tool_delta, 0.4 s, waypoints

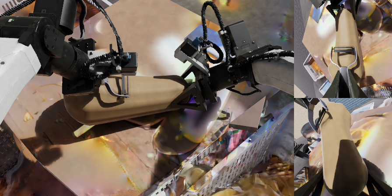R -25 663 494, -94 34 -7, 7 38 92, 85. L -179 531 454, 21 90 39, -3 40 -91, 17. Camera 702, -12 80 59, 99 15 0

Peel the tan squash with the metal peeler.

R500500500500500500461 L435512478493499504483
